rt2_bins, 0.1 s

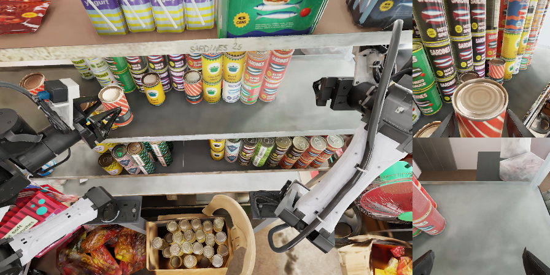R 191 -355 429, 83 1 -55, 0 -100 -3, 92. L 152 177 433, 74 -66 -12, -67 -75 0, 52. Camera -165 -45 839, 48 1 -88, -3 -100 -2

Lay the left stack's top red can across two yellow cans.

0 128 128 128 128 128 128 0 128 128 129 128 128 129 143
